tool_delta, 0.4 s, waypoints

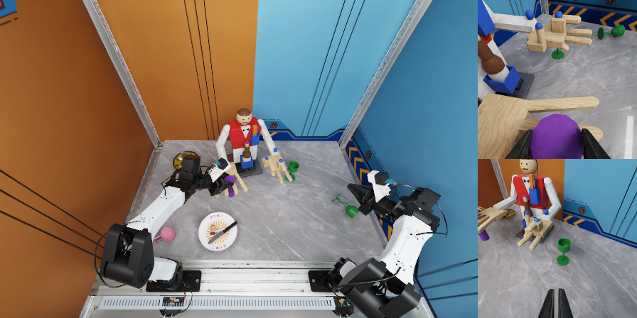R 398 602 373, -54 25 80, 83 -1 56, 5. L -47 679 458, 80 47 38, 42 2 -91, 46. Camera 885, -1 77 64, 100 1 0

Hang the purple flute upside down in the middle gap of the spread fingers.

R504497500502501501501 L494486505499498498454
